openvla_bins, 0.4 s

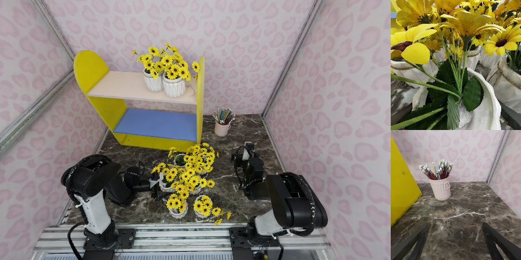R 253 112 798, 1 -59 81, 100 2 0, 94. L -135 276 753, 95 3 32, 19 75 -64, 93. Camera 799, 0 -64 -77

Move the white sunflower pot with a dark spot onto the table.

128 128 128 128 128 128 255 127 128 128 127 128 128 255
